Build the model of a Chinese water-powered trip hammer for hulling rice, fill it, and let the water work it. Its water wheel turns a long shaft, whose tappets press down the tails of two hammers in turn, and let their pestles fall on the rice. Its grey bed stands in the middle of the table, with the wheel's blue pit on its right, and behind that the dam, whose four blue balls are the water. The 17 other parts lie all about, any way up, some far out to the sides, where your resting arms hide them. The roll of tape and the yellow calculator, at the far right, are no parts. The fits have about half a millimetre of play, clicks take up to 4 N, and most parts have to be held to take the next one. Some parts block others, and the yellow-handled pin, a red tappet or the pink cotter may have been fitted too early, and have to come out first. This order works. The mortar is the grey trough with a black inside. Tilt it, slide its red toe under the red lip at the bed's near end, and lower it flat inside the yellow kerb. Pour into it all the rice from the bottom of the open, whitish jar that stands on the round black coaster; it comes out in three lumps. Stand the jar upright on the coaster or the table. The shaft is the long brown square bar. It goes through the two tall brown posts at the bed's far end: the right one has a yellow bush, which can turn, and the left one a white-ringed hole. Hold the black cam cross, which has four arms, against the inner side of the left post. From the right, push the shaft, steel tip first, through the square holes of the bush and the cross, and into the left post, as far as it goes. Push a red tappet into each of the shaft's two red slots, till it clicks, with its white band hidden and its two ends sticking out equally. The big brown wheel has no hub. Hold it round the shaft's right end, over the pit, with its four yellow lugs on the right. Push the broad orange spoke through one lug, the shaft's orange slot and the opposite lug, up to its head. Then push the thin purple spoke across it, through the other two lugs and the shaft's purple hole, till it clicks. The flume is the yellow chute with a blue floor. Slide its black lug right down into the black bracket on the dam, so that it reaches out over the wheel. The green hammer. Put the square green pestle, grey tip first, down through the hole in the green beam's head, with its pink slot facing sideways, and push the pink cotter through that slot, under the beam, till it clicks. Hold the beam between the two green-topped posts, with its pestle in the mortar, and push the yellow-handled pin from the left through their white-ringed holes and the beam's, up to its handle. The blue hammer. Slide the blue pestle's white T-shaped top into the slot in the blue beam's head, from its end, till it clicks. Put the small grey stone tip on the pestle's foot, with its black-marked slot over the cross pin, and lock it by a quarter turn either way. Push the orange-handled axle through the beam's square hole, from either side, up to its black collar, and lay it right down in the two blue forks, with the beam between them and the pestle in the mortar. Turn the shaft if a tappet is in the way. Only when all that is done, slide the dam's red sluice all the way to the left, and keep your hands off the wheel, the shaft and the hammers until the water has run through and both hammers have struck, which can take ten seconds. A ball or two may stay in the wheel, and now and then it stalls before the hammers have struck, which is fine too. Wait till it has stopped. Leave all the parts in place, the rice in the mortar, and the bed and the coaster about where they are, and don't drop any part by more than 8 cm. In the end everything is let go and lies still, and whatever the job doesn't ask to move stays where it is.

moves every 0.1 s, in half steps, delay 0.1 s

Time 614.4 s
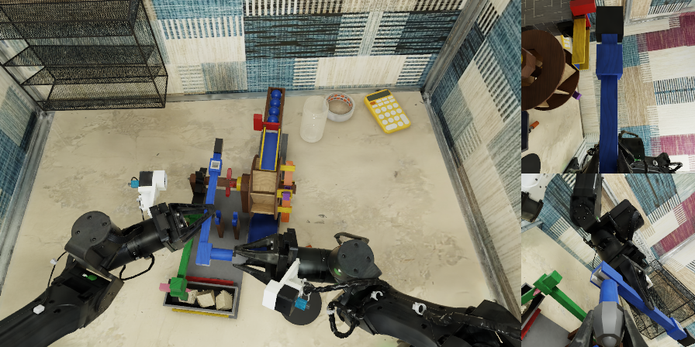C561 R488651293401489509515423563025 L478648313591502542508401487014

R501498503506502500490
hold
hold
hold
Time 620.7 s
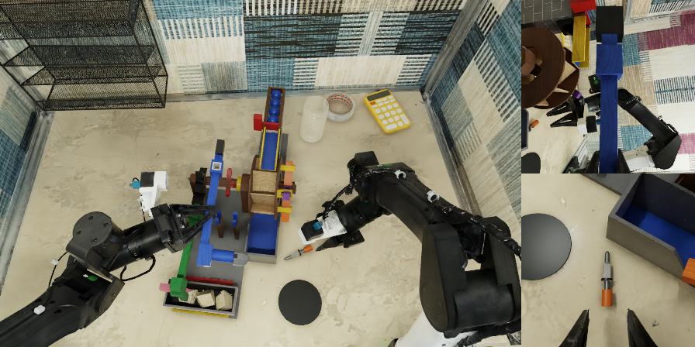C561 R528694313441579481462494592035 L478648313591502541508401488014

R486530497490500505500
R485532499490500503500
R485530501493500502500
R485524505497500503500
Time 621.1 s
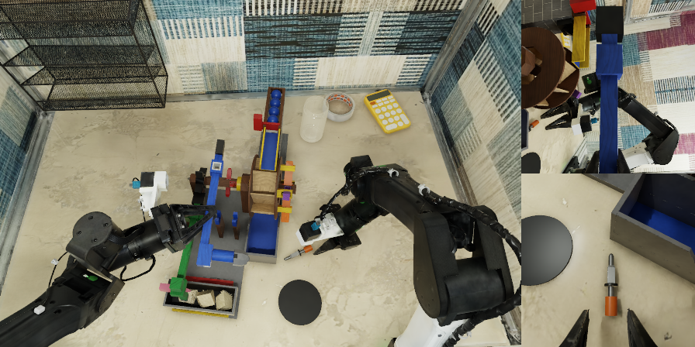C561 R527698312441577476462499593035 L478648313591502541508401488014

R487524506
R489524507497500501500
R492516505
R492514504
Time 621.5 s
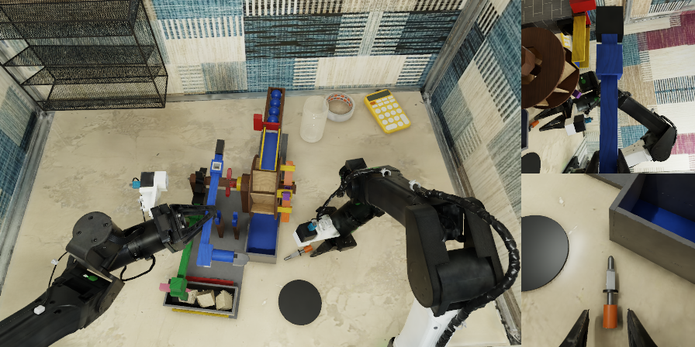C561 R526701312440575473462502592035 L478648313591502541508401487014

R493514502
R492518497
R492520493498500499500
R495518492
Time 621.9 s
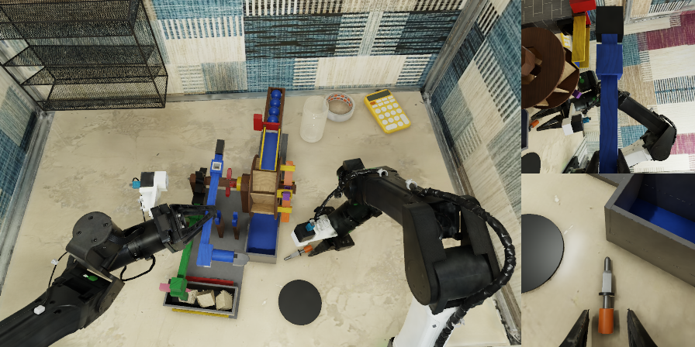C561 R525702312440576474462501592035 L478648313591502541508401487014

R496514492
R498510495
R498508495
R498508495
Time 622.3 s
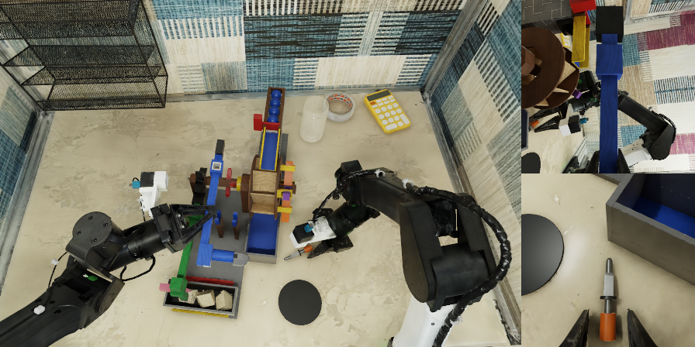C561 R524703312440575473462503592035 L478648313591502541508401487014

R498508495
R500506496
R500504496
hold
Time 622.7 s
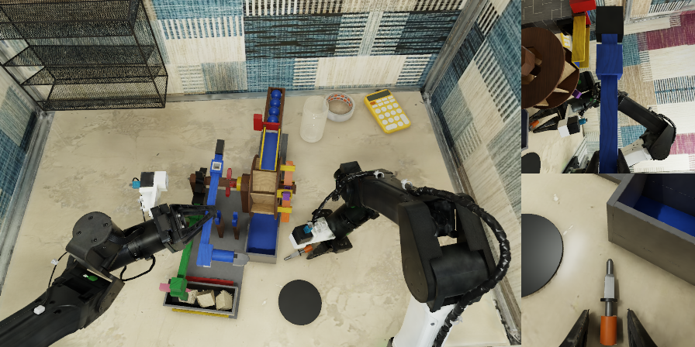C561 R524704311440575473462503592035 L478648313591502541508401487014

R501502498500500500465
R500500500500500500465
R500500500500500500487
R500500500500500500489
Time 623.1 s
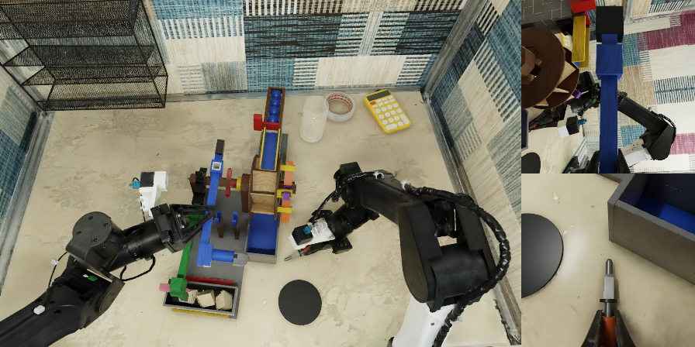C561 R524704311440575473462503592012 L478648313591502541508401487014

R500500500500500500489
R500500500500500500489
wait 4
R507472486496500499490 L495510492501502513490
R512446473492502499490 L489520483505504527490
R514438469490502498490 L488522481505504532490
R507416464489510502490 L485516482508506535490
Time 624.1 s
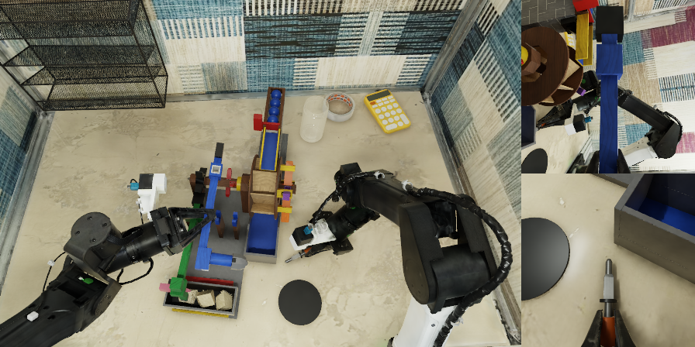C561 R524702309440575471462505592012 L477649311591507541514402486014

R502408460483518505490 L483510483510506536490
R498404459480524508490 L484502481513508535490
R495404449474528507490 L481496476515508535490
R494408442469532510490 L480496473516510538490
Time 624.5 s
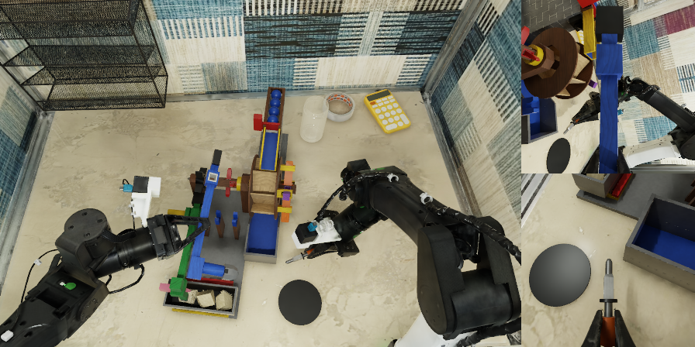C561 R524690305437572472468509594012 L475650307590519540529407479014

R493420444469530508490 L480498478513508535490
R490418447467532509490 L479496477516508538490
R485414448465534508490 L477498475517506540490
R486428457472528507490 L480498480513506535490
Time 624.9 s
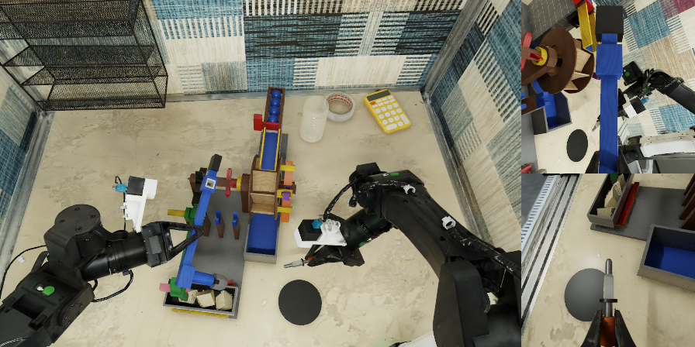C561 R523679298431566472481520596012 L472648303587530538543415469014

R480428463467528507490 L477496475516506538490
R475430469463530508490 L474496473516506542490
R465428474457532507490 L471492468519508547490
R460420481457532507490 L471488464522508551490
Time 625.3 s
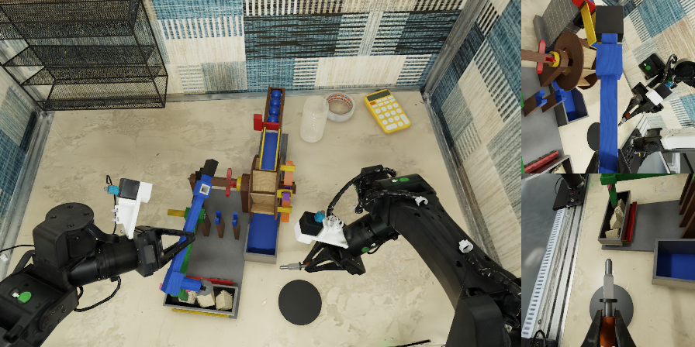C561 R520670293425560473494535593012 L468646300582542540556427460014

R457418490456532509490 L466490464522508551490
R455416496456534509490 L464498463521506553490
R454418498456534509490 L461500466520504554490
R452418502458534510490 L459498466520504554490
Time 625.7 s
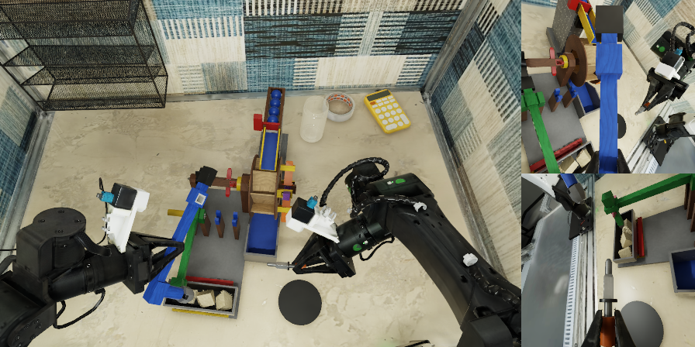C561 R514662291420552471506556582012 L465643295573554542568448449014

R452416508462534511490 L456496469520504554490
R451416512462532511490 L453494472520502556490
R451414512464532510490 L465490472519502546490
R450412514464532510490 L478484473517504534490
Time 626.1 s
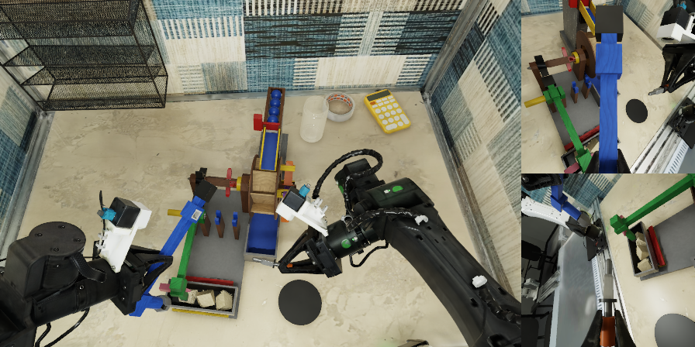C561 R507653289415544472517575564012 L461641289561565546575473440014

R451408512465532513490 L482490485509502522490
R451406512465532515490 L484492498503498514490
R452410510465534515490 L488494504502494507490
R452416508463534514490 L492496504500496504490
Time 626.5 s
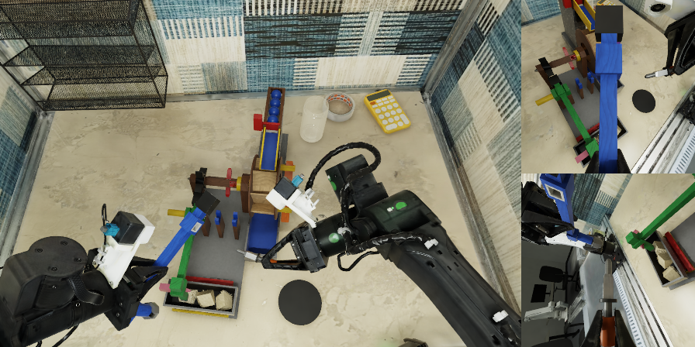C561 R500643289410537476524587544012 L460639285556568547574484435014

R454418509464534512490 L494496504
R456418516468536512490 L494496504
R469434521481530510490 L497494501
R471440521490526511490 L499494504
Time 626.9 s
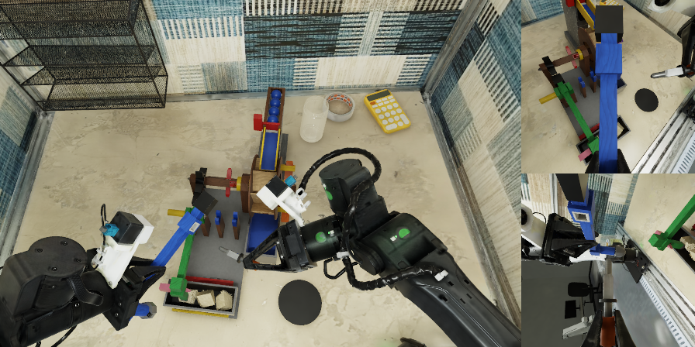C561 R493635286407529479526595519012 L459639285555569548575485435014

R473444520498522512490 L501498503
R474446514502520511490
R480448514508518512490
R482456519513514511490
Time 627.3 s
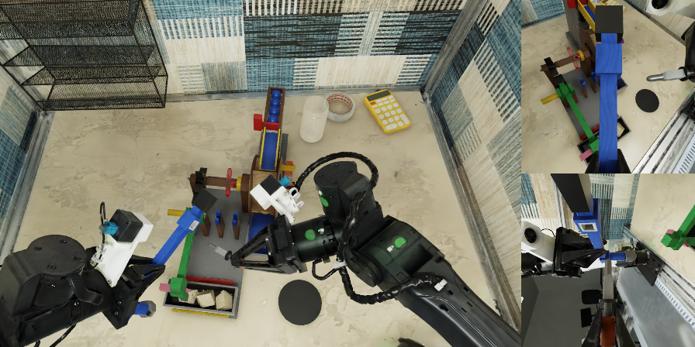C561 R489632286405527482527596506012 L459639286554569548575486436014

R485464524515512512490
R482468525515510510490
R480474527516508508490
R480478527514506507490
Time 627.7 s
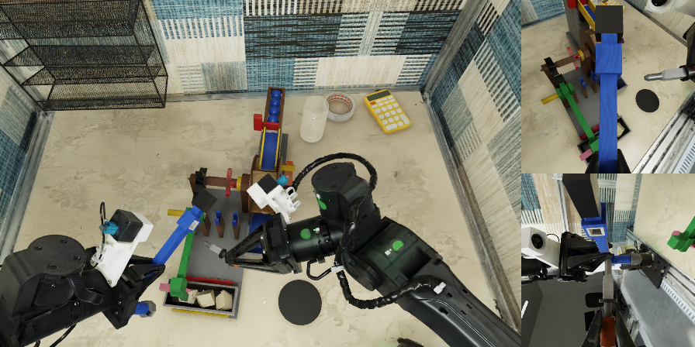C561 R487631287405526484526596503012 L459639286554569548575486436014

R481472527516506508490
R487464523519506511490
R490458520521506512490
R493454519523506513490
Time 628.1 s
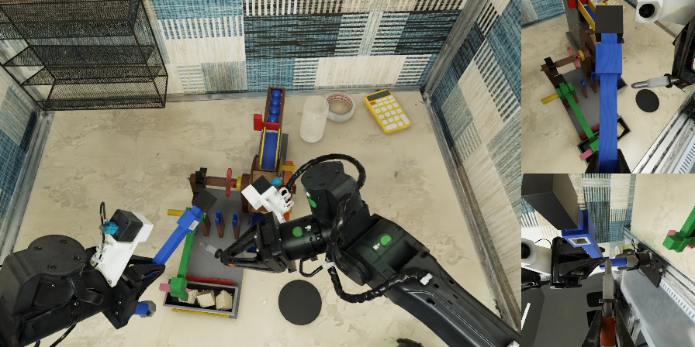C561 R485633288406528483528596500012 L459639286554569548575486436014

R493456519523506513490
R493456519523506513490
R493456519523506513490
R494458517521506512490
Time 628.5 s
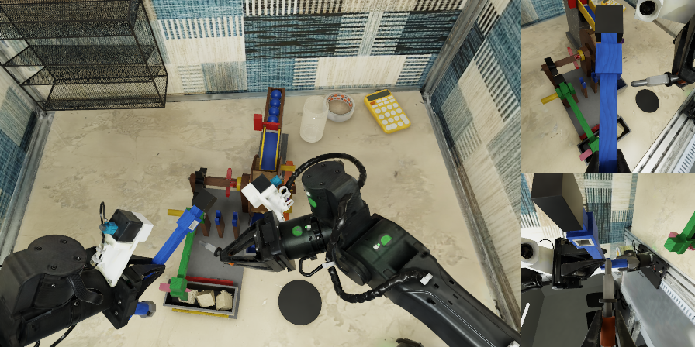C561 R485632288405527484527596501012 L459639286554569548575485436014

R496468511516504508490
R498480506511502506490
R502490501506502502490
R503496499
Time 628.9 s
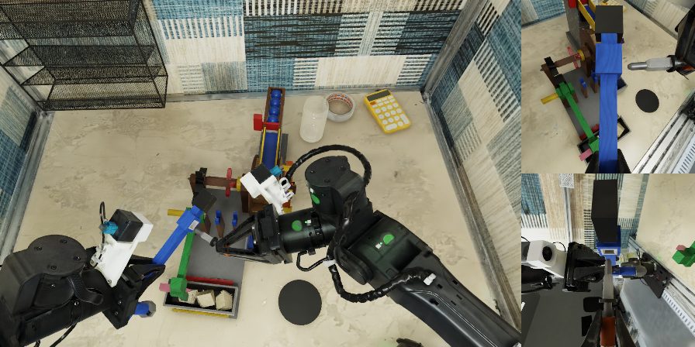C561 R484628290404524488523597508012 L459639286554569548575485436014

R503498497
R501500496
R501502496
R501504498
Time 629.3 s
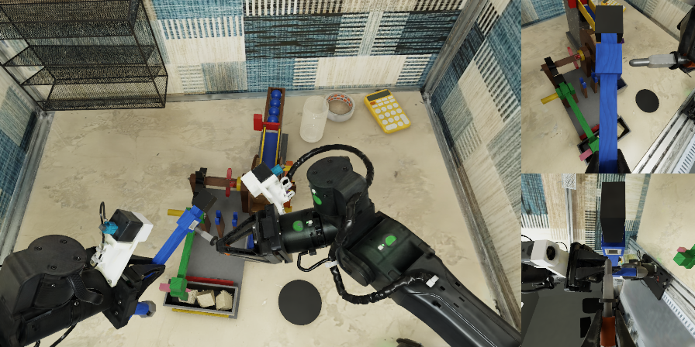C561 R484627290404524489523597509012 L459639286554569548575485436014

R501504498
R501504498
R501504498
R501504498
R501504498
R501504498
R502504501
R500504500
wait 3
R498504506501506498490
R496506511501510496490
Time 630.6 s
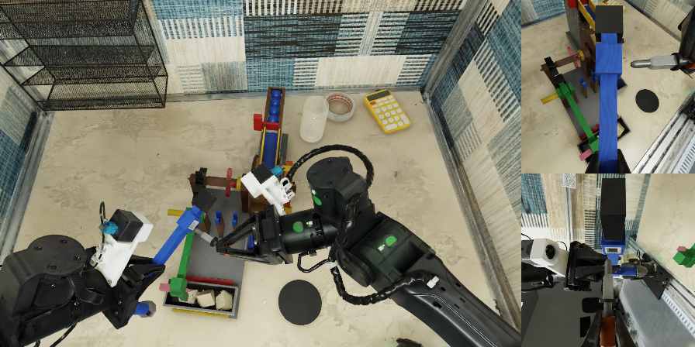C561 R484628290404524489523597509012 L459639286554569548576485436014

R495506513501512496490
R495506509501510498490
R495506502501508498490
R496504500500506500490
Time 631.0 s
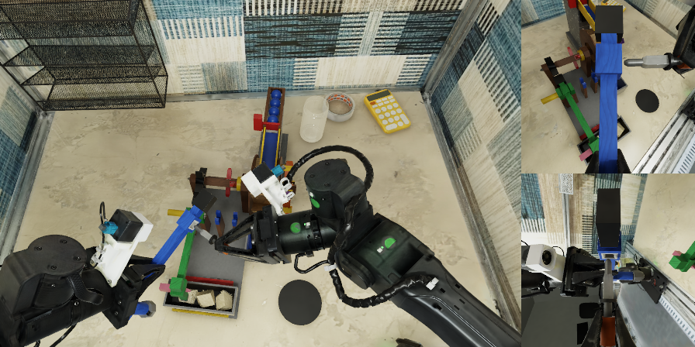C561 R483628291404526493526596510012 L459639286554569548576485436014

R497504503
R498504506
R499502504
R499502504
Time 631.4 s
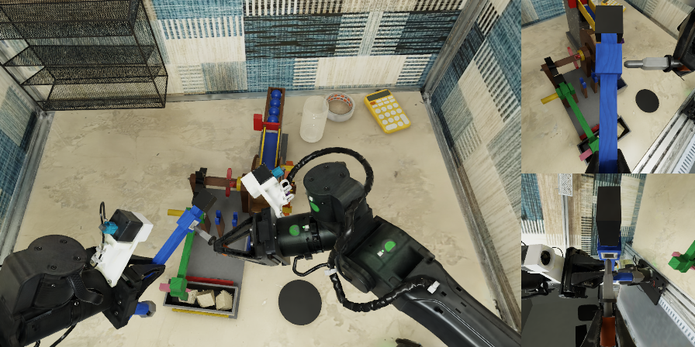C561 R483628291404527494526596510012 L459639286554569548576485436014

R499502504
R499502502
hold
hold
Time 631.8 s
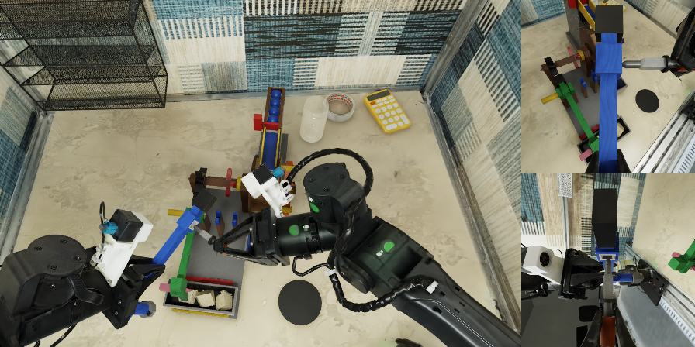C561 R483629291404526495526596509012 L459639286554569548576485436014

hold
hold
hold
hold
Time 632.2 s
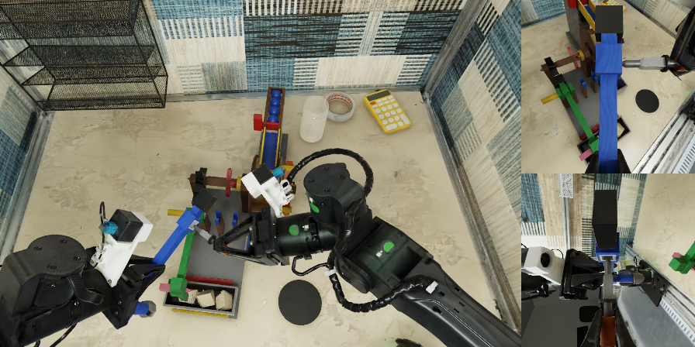C561 R483629291404526495525596509012 L459639286554569548575485436014

hold
R494500504
R491500507
R488500510
R484500513
R481502516
R482498515
R482496515
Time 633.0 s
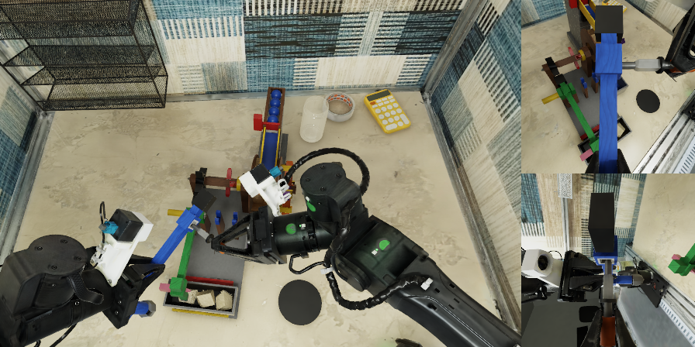C561 R482630292404526495526596509012 L459639286554569549576486437014

R481496516
R479496518
R479496518
R479496518
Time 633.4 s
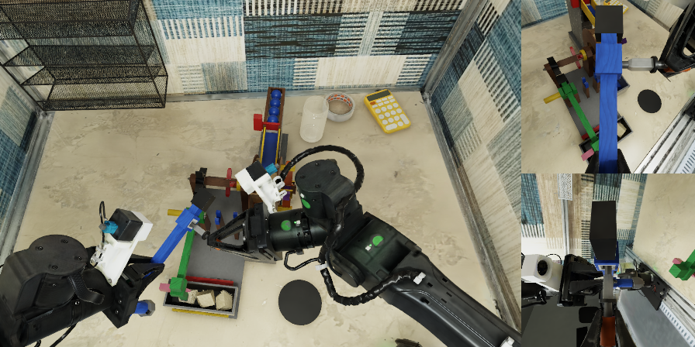C561 R480630293404526495526596509012 L459639286553569549576486437014

R479496518
R481496516
R481498516
R479500518
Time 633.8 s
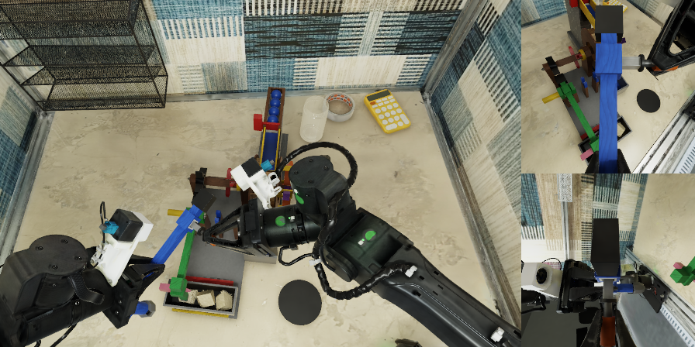C561 R478630295404526495525596509012 L459639286553569549576486437014

R482500515
R485498512
R488498508
R489498507
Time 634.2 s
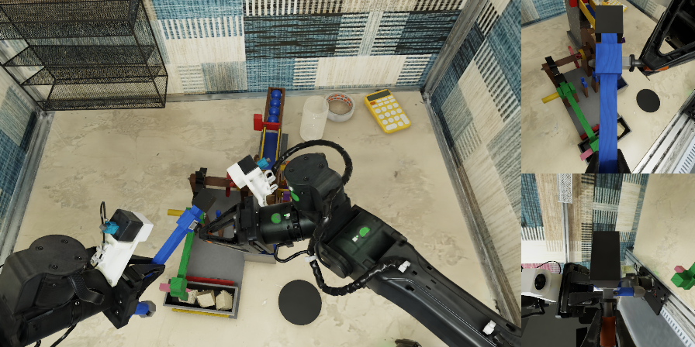C561 R477630296403526495525596509012 L459639286554569548576486436014

R491498507
R491498507
R492498505
R495498502
hold
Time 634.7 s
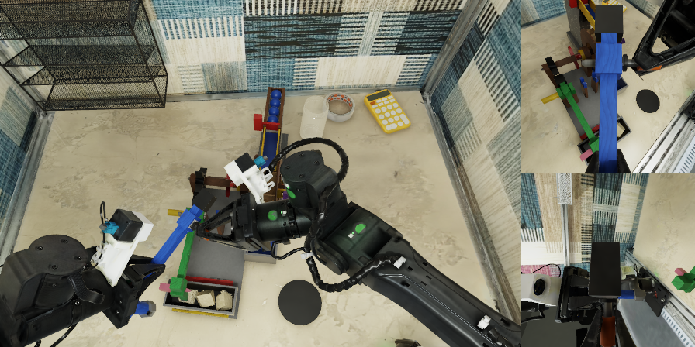C561 R476630297404526495526596509012 L459639286554569549576486436014

hold
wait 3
R499502502501502498490
R497502508
R497502508 L503498497500502500490
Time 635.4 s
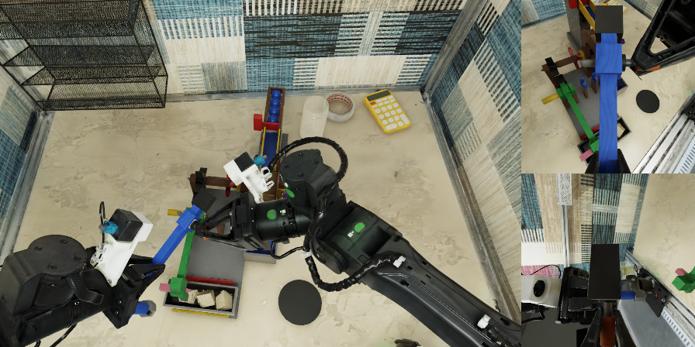C561 R475630297404526496526596509012 L459639286554569549576486436014

R498502506 L507496494499506497490
R500502504 L507496494499506497490
R500502504 L507496492499506497490
R500502504 L509496493499506497490
R500502504 L509496493499506497490
R500502504 L507496494499506497490
R500502504 L507496494
R500502504 L507496494
R500502504 L507496494499506497490
R500502504 L507498494
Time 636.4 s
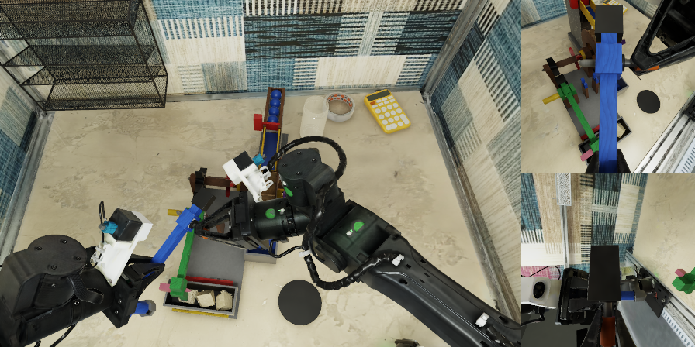C561 R475630298404527496526596509012 L459639286554569549576486437014

L507496494
L507498494
L507496494
L507498494
L506496496
L506496496
L506496496
L506496496
L506496496
R502500501 L503498499500502500490
R504500500 L499500502500500500490
R503500499500500500523
R503500499500500500523
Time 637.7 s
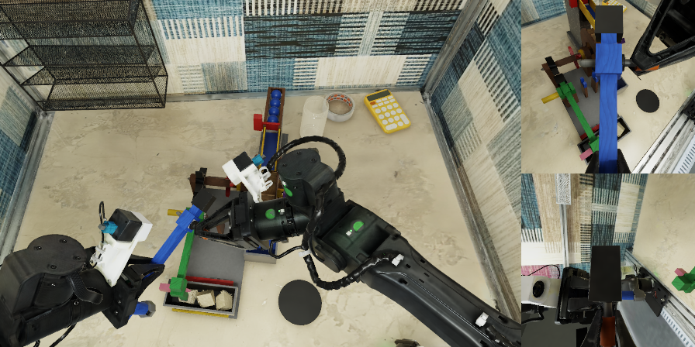C561 R475630298404527495526596509014 L459639286554569548576485436014

R503500499500500500519
R504496495 L485504518504486506490
R504494495 L479506522504482506490
R504494495 L479506522504482506490
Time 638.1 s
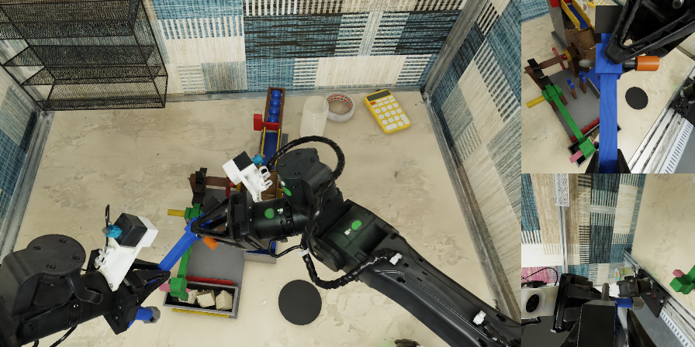C561 R475631298404528496527596509034 L462638283560568543570482431014

R519494490497496501500 L480506520504484506490
R533494485498494499500 L484506515502486505490
R561494484499496497500 L488506510500490504490
R580494479500498494500 L492504505499492502490
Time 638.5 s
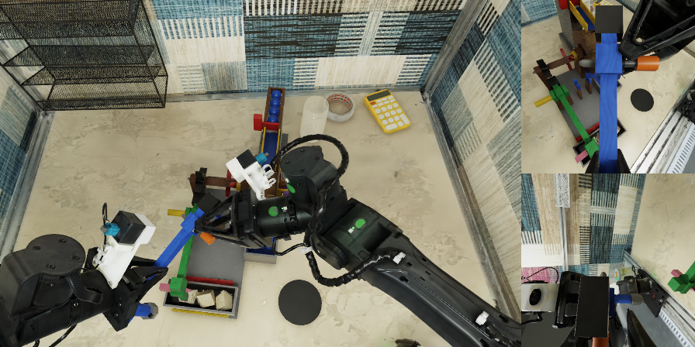C561 R477630299404527496527596509034 L460638285557568546573484434014

R568498476498498493500 L495504502
R569510464503504486500 L498504499
R572522456507510481500 L498504499
R571524458509514482500 L499504497
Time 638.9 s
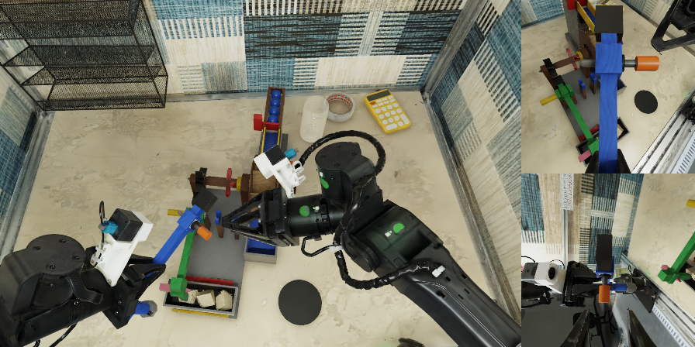C561 R488627298404529501529595513034 L459638286555568548575485436014

R579530459512518479500 L504516506493492506490
R580540461513522475500 L510526514488482508490
R575546466510522474500 L510530519485476512490
R578540467513524475500 L518538521480470514490
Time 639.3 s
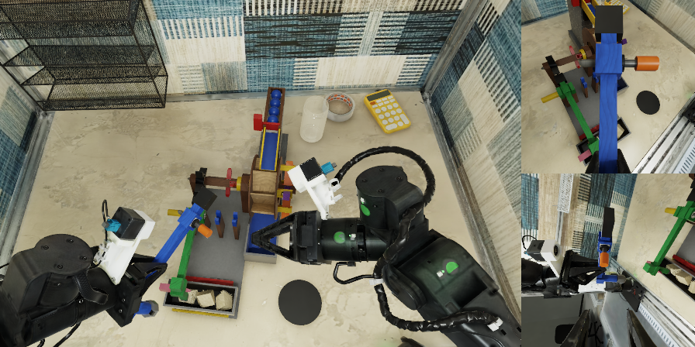C561 R500625292407534514536591521034 L460640287552571549578484440014

R583530471519528477500 L520540527477464517490
R565532479513524481500 L512524519482470513490
R554552486514524480500 L511526521482468515490
R544574495515526476500 L512534519477464517490
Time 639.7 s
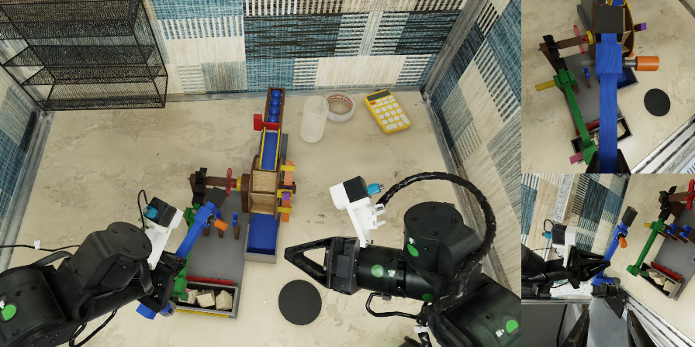C561 R511624286412535530544585530034 L465648291539580545587485452014

R523600517515530476500 L518540521473464520490
R505600534521532478500 L518548520472464524490
R496580545521528484500 L507538511477470521490
R494564562525534490500 L507532509480472520490
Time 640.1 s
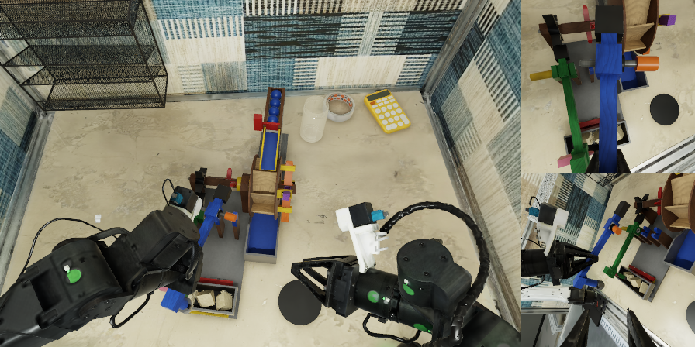C561 R513638285419542541556576532034 L471654295525588540594487468014

R492554567531536497500 L507532511482472521490
R490550560530534498500 L508530512482474519490
R487552557528532500500 L506540513483478522490
R487548559530534500500 L501544513485482522490
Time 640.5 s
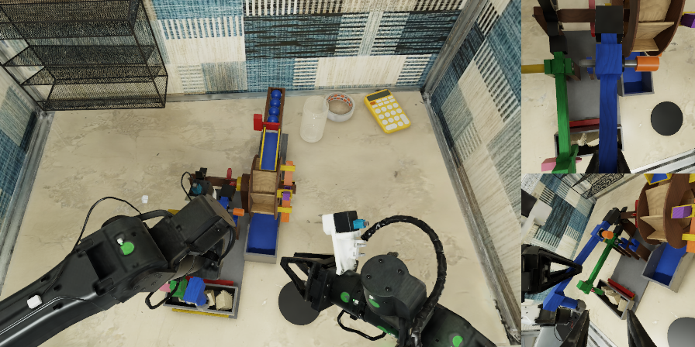C561 R511650292428541555565568534034 L476659298516593534598490481014

R484548554527530502500 L497540514487486523490
R488554538518522496500 L491536512491490518490
R494544528512516496500 L486528508497494514490
R494538515508510496500 L485522505500496511490
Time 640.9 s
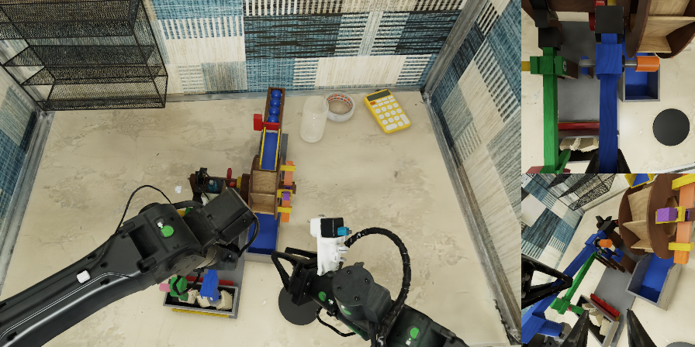C561 R508661298436539566571562533034 L479664301510595530599494487014

R497540508504506495500 L487522506501496509490
R497540503502504494500 L483526505500496511490
R499536502500504494500 L480528501498498512490
R500524500 L475532499497498514490
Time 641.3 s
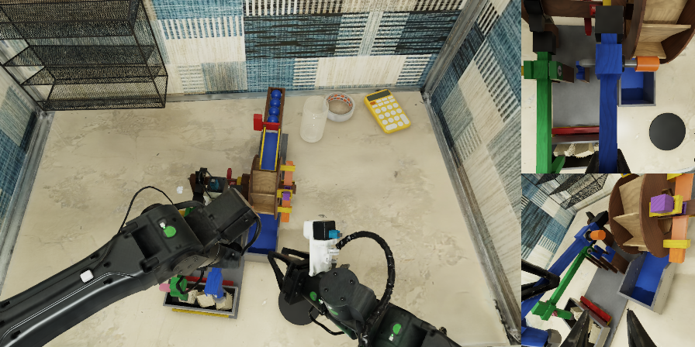C561 R506667299439541567574559532034 L481665302512594532599491487014

R504516500 L473536498496498516490
R505514498 L469538497494498517490
R505516498 L468536499496498518490
R506518496 L468536499496498518490
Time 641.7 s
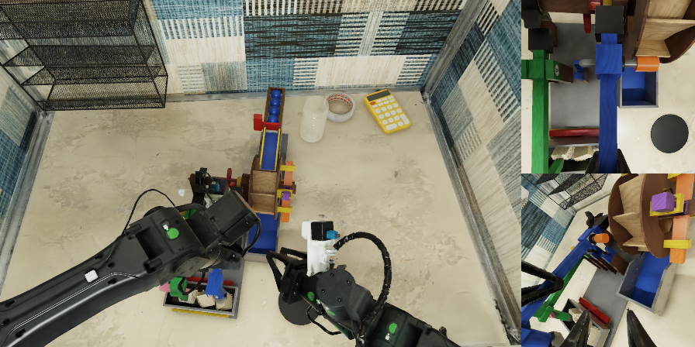C561 R506668300439540568574559532034 L481667302512594532599492487014

R506518496 L469538497496498518490
R505516498 L469532497496498518490
R503506499 L471526498496498518490
L471522498496498518490
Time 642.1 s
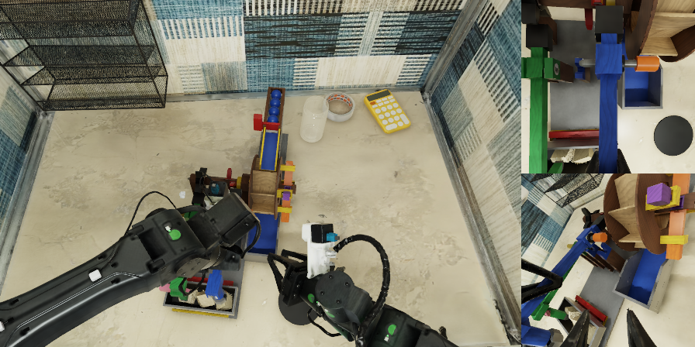C561 R506670299440542568575558531034 L480670302511594531599492488014

L471522498496498518490
L471520498496498516490
L471520498496498516490
L474518497494500515490
